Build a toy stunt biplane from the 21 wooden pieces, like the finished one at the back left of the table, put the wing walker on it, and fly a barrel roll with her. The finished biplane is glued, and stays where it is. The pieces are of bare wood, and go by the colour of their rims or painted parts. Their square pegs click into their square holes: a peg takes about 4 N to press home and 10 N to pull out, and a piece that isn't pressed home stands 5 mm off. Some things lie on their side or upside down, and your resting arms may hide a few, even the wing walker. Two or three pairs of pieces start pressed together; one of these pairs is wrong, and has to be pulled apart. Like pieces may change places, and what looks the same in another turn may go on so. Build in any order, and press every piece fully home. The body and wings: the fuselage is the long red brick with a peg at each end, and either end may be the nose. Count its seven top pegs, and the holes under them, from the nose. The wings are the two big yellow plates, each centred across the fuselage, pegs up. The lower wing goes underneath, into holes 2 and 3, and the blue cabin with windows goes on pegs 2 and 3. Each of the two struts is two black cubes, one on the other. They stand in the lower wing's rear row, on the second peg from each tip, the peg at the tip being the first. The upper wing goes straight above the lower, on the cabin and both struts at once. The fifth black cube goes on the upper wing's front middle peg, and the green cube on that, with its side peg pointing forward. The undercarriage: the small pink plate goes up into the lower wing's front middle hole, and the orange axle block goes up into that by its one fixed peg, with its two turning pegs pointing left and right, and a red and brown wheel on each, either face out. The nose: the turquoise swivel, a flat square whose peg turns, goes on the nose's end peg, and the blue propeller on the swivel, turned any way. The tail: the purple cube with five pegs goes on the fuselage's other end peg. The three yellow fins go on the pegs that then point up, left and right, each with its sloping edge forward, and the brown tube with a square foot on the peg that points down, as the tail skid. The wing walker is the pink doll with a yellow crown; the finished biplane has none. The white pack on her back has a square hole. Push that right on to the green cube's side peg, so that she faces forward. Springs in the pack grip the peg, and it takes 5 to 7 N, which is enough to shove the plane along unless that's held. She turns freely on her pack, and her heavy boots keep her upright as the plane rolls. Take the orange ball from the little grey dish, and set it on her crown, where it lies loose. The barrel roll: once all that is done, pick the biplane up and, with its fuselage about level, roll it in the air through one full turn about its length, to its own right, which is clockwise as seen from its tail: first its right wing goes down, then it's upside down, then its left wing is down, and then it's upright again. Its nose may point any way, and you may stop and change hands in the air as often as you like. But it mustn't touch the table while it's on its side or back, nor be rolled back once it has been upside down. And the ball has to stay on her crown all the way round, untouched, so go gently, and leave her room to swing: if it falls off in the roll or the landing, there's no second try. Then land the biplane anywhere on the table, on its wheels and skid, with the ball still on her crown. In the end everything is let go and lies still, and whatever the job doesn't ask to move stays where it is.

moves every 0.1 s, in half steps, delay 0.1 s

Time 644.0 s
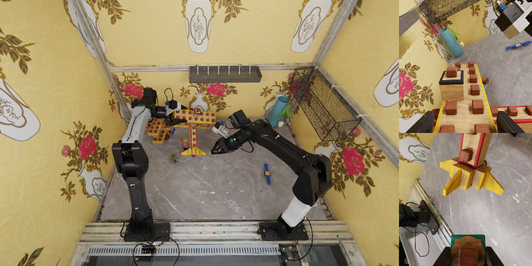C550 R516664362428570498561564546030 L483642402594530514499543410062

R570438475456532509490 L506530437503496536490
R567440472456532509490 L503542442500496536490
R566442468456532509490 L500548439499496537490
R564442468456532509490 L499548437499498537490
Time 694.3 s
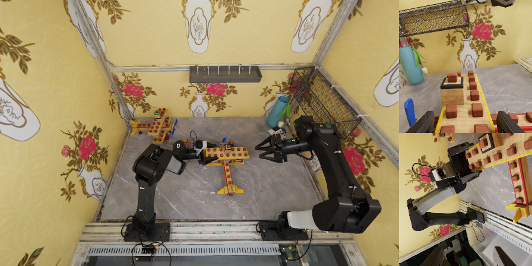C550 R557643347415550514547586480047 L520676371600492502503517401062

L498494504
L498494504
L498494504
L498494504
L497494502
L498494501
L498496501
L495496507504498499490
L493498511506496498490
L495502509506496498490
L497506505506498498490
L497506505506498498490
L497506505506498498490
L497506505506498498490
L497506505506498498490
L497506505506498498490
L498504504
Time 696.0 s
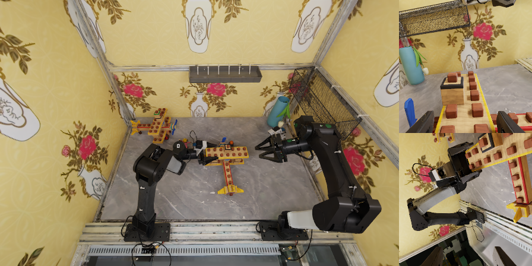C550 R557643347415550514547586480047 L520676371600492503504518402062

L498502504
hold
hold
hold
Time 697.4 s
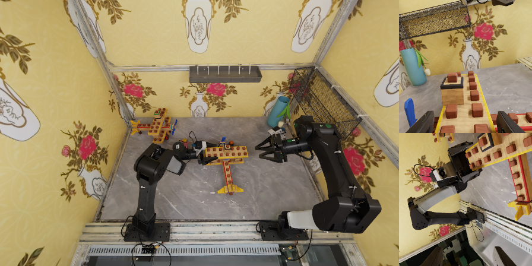C550 R557643347415550514547586480047 L520676371600491503505520402063

L499500498501500502521
L499514493494502505500
L495514491494504505500
L490514490494504505500
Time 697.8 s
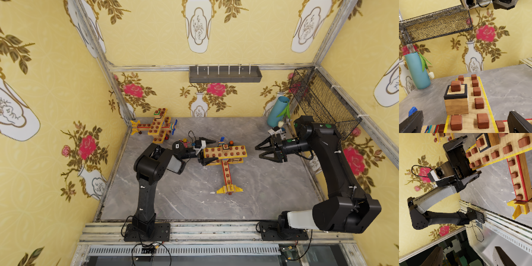C550 R557643347415550514547586480047 L519675373599489504506523403084

L484512490494504505500
L480510488492504503500
L486508486492504503500
L492504483495506504500
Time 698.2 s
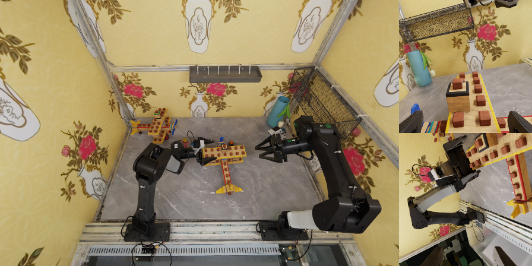C550 R557643347415550514547586480047 L517675374599490506508522403084

L496504482495506504500
L498506481495506504500
L498508484494506505500
L498510484494506505500
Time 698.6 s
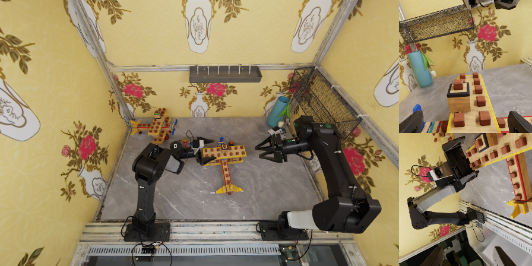C550 R557643347415550514547586480047 L517675373599490505507522403084

L499510488494506502500
L499508493496504501500
L499508496
L499506498
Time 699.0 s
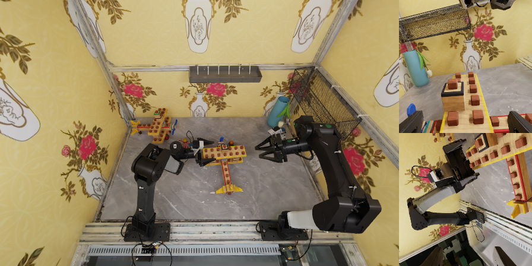C550 R557643347415550514547586480047 L517675372600491503505521402084

L500506500
hold
hold
hold
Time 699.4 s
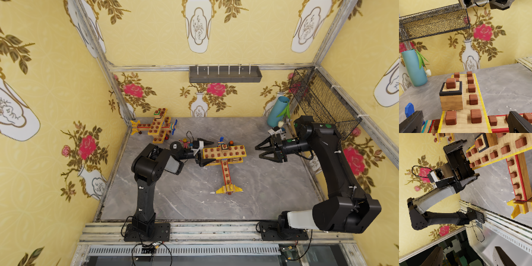C550 R557643347415550514547586480047 L517675371600491502504520402084

L501504502
L501506502
L501506502
L500506503
L501506502
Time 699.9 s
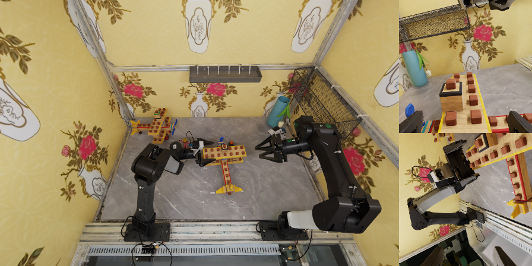C550 R557643347415550514547586480047 L517675371600490502504521402084

hold
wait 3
L492484499
L485470497
L478444497
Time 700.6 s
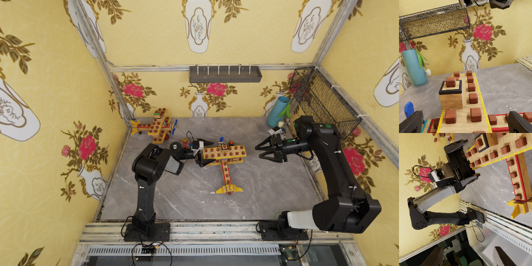C550 R557643347415550514547586480047 L516676372600491503505519402084

L475418497503502500500
L482380499506504501480
L491364505503504500480
L502352506498502501489
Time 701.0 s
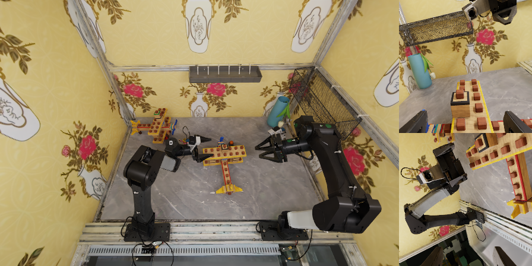C550 R557643347415550514547586480047 L513664372599490504506521402070

L505352503491500502500
L508386507474490503500
L510416515461480503500
L508454527453472502500
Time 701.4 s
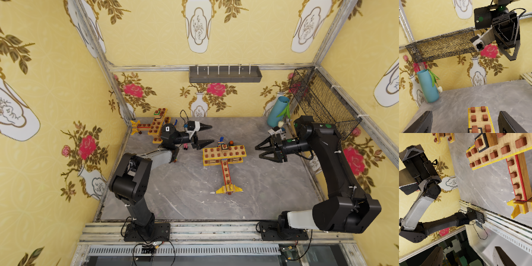C550 R557643347415550514547586480047 L513641374599489508510519402065

L511474530450468501500
L506486531453466502500
L501488530457464501500
L495490527460462501500
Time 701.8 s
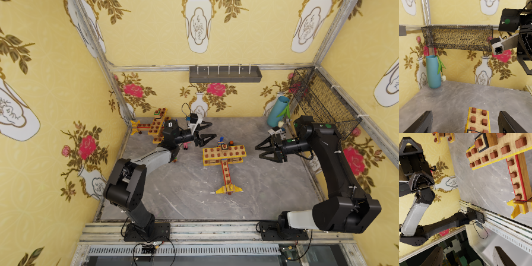C550 R557643347415550514547586480047 L514642379597495523523497403065

L491492525463462501500
L489498521464460500500
L486504521466460502500
L481512518467460503500
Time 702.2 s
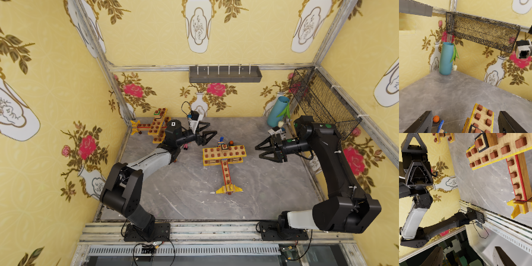C550 R557643347415550514547586480047 L514645384590505543543477413065

L477520516467460503500
L472526512468458505500
L468532508469458506500
L464536503471456508500
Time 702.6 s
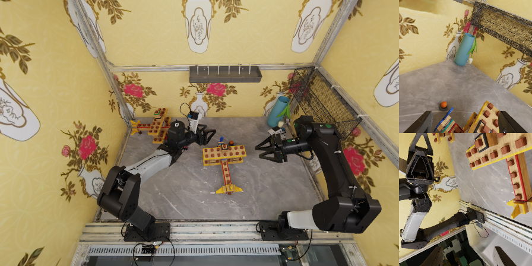C550 R557643347415550514547586480047 L511651387579517559560464428065

L460536501471456508500
L455536498472454510500
L449538497475454510500
L444540493477454513500
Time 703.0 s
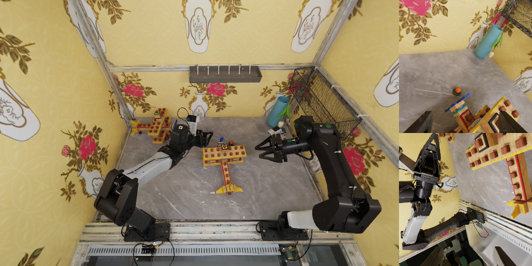C550 R557643347415550514547586480047 L506658388566529569574459447065

L440542489478454515500
L436540484480452516500
L433538479482452516500
L427538476485452520500
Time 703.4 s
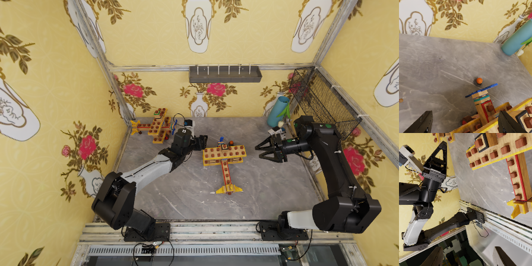C550 R557643347415550514547586480047 L499667387546543577587461470065

L423538474488452520500
L419536472490450523500
L417534469493450523500
L414530466495450527500
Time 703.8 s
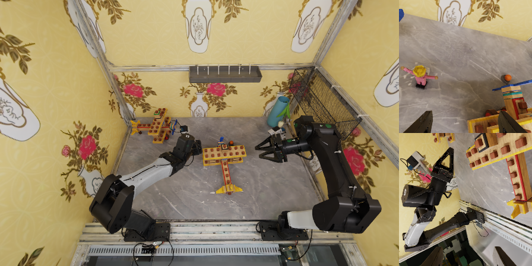C550 R557643347415550514547586480047 L488676383520555581596472496065

L413528464498452527500
L412528463501452530500
L411528461505452532500
L416536462508456532500
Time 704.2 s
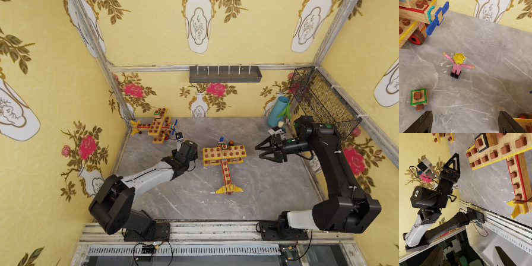C550 R557643347415550514547586480047 L478682379497557582598484515065

L422546465510460533500
L438542473508468527500
L458550485509478518500
L475554494510486510500
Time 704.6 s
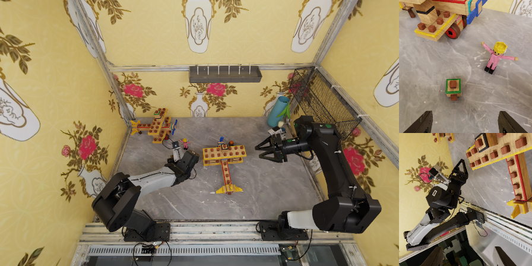C550 R557643347415550514547586480047 L468691374474555580595499531065

L485564497511492504500
L493542498510494500500
L496530501512496499500
L497520505512496496500
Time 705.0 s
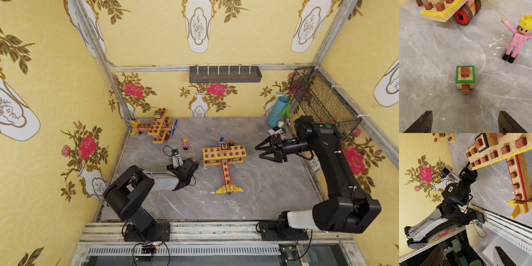C550 R557643347415550514547586480047 L464703372469554578594504535065

L493528501510498497500
L489530499507498499500
L493518501507498499500
L496506511507498499500
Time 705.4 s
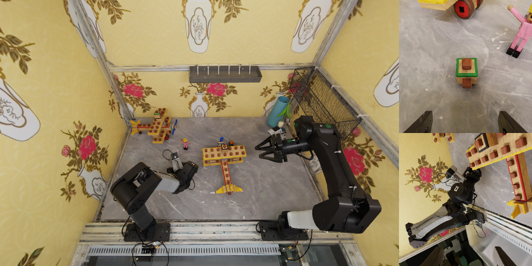C550 R557643347415550514547586480047 L463710372469553579594502535065

L495500517507498499500
L491500517
L491500517
L492502516
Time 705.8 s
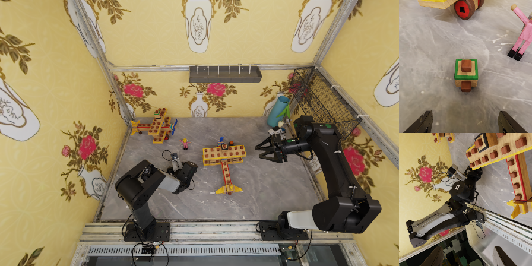C550 R557643347415550514547586480047 L463711374469551580593499537065

L495502517
L498502514
L500498510
L503496508
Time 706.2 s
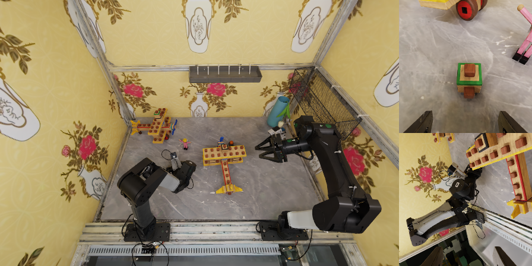C550 R557643347415550514547586480047 L461712376468550580593500537065

L505494506
L504496505
L502496503
L502496503
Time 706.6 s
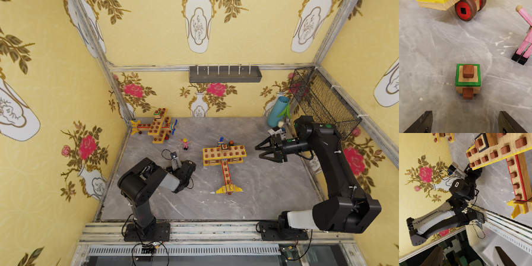C550 R557643347415550514547586480047 L462712376468550581593500537065

L501496504
L501496504
L502496503
L502496503
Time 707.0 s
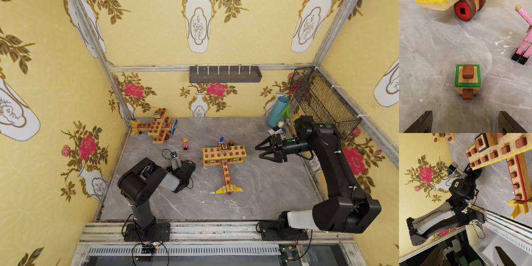C550 R557643347415550514547586480047 L462712376469550581593500536065

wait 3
L497504510
L495510522502502499500
L492516532
L490520536
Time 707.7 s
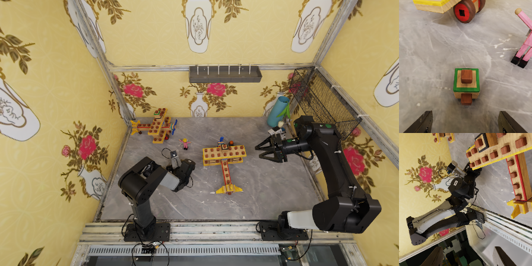C550 R557643347415550514547586480047 L460713379468550580593500537065

L498512527
L500508526
L500508523
L496512524
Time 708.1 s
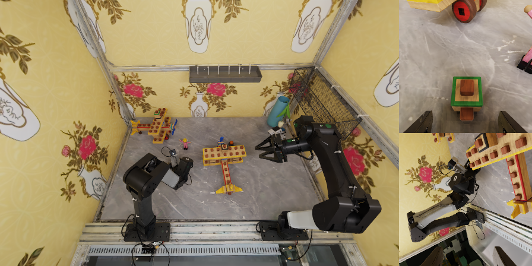C550 R557643347415550514547586480047 L460715382469550581593500536065

L495512519
L498510517
L500508516
L499508511
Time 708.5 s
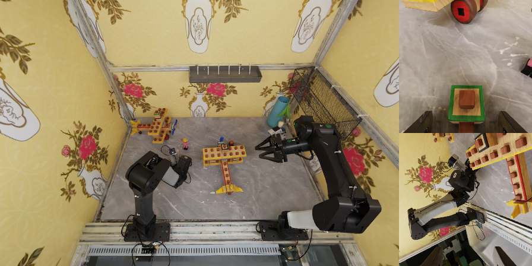C550 R557643347415550514547586480047 L459717386469550581593500536065

L500506503
L502506496
L502504493500500500485
L502504493500500500485
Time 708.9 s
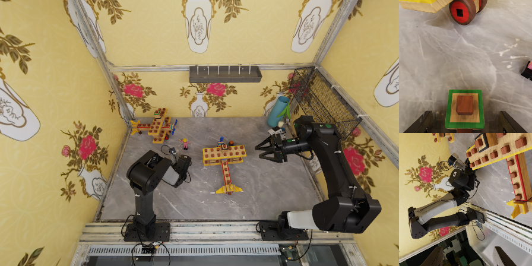C550 R557643347415550514547586480047 L458717386469550581593499536058

L502506493500500500460
L501504494500500500460
L499504496500500500466
L499504496500500500470
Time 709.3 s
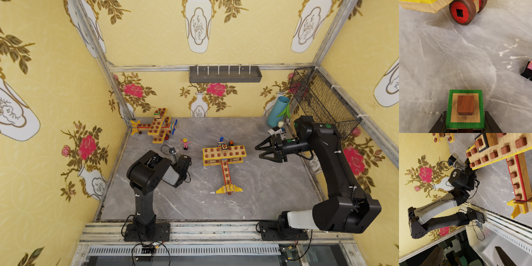C550 R557643347415550514547586480047 L458717386469550581593499536031

L499504496500500500470
L498506494500500500470
L498506494
L499506496
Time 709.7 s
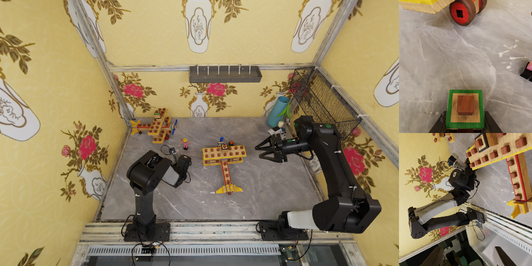C550 R557643347415550514547586480047 L458717386470549582593499536031

L499504496
L499504496
L499504496
L500504497
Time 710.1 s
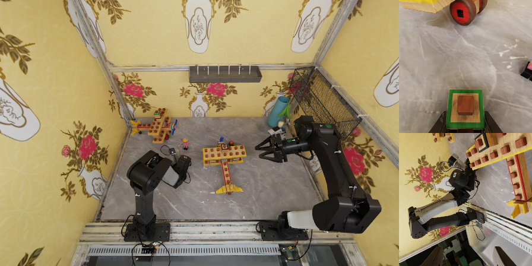C550 R557643347415550514547586480047 L458717386470549582593498536031

L500504497
L500504497
L499504498
L499504498
L499504498
hold
R493506501506492501500 L500480500
R486514501510482500500 L500458503503500500490
R481518502516476500517 L503430508
R481522505517474502517 L508402517
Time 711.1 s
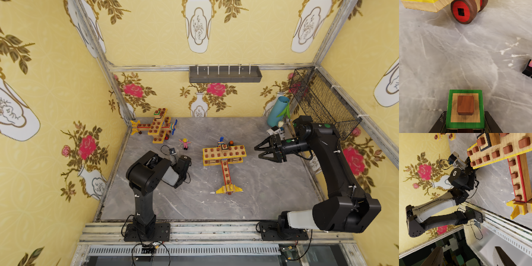C550 R556644347414551511549586487055 L458716385469551580593501536031

R487516503514480502509 L510408520508500497490
R488514501512482503500 L512402521508500497490
R487512500511482504500 L508404514
R484514500511482504500 L507394512
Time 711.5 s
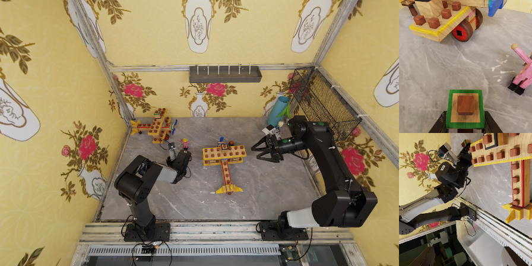C550 R555646348414551507551586497063 L459705387469550581593500536031

R486512498507486505500 L506408513506500498490
R486510498509486505500 L513408507503504495490
R484512500509484505500 L517410499501510494490
R483516501511482507500 L524394499501514492490
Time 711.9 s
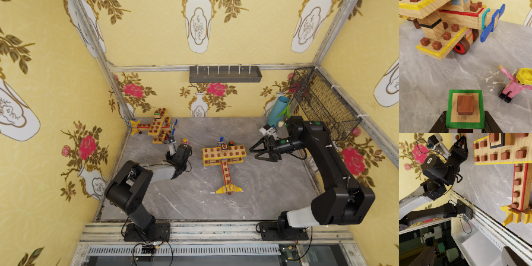C550 R553647347414550504551586507063 L460694387470551581594501534031

R480518501512478509500 L545386495504526482490
R480520501515476509500 L558394490500536477490
R483514501512480509500 L550426489499532483490
R482516499515480509500 L557438485498536481490
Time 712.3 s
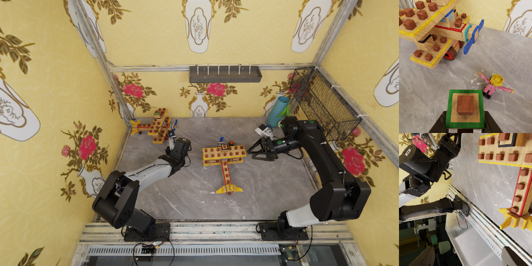C550 R550650348413549498548586519063 L466680386484553583597493523031

R480516498516478510500 L568440482498540478490
R476518496519474511500 L578428476500546474490
R475520497519472511500 L587412475504550469490
R473522495519472511500 L589410471505552468490
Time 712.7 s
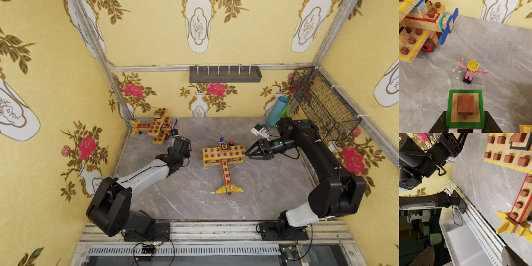C550 R548652348412548493544584531063 L473679382501559581599487509031

R475522494519474511500 L588416466505554471490
R475520494518474514500 L587418459505554471490
R475520494518474514500 L586416455506554469490
R475522494520474515500 L584410451508556468490
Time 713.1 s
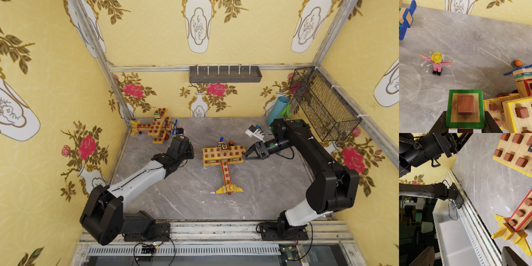C550 R544655347412546485535581547063 L486673376529561574595473484031

R474522493520474515500 L582408448511556469490
R475522491520474515500 L578408444511556469490
R474522493520474515500 L577410436511556469490
R475522491518474516500 L572412433511556469490
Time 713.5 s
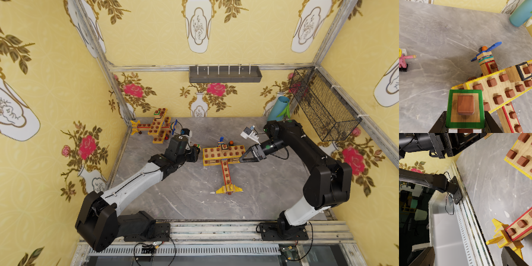C550 R541658347413544479525577559063 L495669369550558564587463466031

R474522490518476516500 L568412428514556469490
R474522487516476518500 L563416425514558469490
R474522487516476518500 L559420420515558468490
R473522488518476519500 L552430418515558468490
